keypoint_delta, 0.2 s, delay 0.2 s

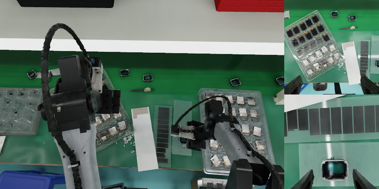R 166 805 188, -42 91 5, 12 0 99, 64. L -134 528 244, 2 88 48, 100 0 -4, 93. Camera 836, -1 90 44, 100 2 0

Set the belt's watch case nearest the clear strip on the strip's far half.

R460460556484500541533501517
